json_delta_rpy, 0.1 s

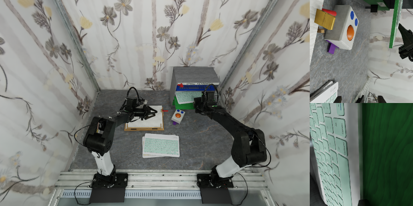R 461 -236 176, 75 11 -66, -65 -9 -75, 0. L 385 51 151, 20 -92 -35, 5 -35 94, 34. Camera -107 61 878, 63 -1 -78, 0 -100 2

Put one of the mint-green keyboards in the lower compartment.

{"right": {"position": {"x": 4.6, "y": 0.4, "z": 0.0}}, "left": {"position": {"x": -10.3, "y": 8.3, "z": -4.6}, "rotation": {"roll": 0.6, "pitch": 0.2, "yaw": -0.2}}}
